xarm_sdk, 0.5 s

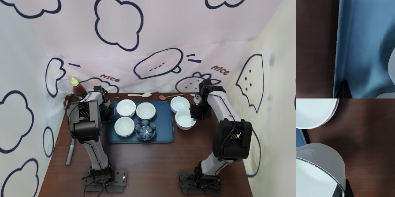R 286 -219 113, 1 9 -100, -7 -99 -9, 5. L 313 254 16, 1 -18 -98, 14 -97 18, 0. Camera -156 43 925, 57 -1 -82, 2 -100 2
right.set_servo_cartesian([285.6, -219.5, 113.4, -174.8, -0.1, -3.9])
right.set_gripper_position(41)
left.set_servo_cartesian([313.0, 254.5, 16.1, 169.8, 0.7, 8.2])
left.set_gripper_position(0)

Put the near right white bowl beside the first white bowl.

right.set_servo_cartesian([360.2, -317.8, 108.2, -171.3, 2.0, 0.8])
right.set_gripper_position(0)
left.set_servo_cartesian([312.9, 255.8, 7.2, 171.9, 0.6, 8.7])
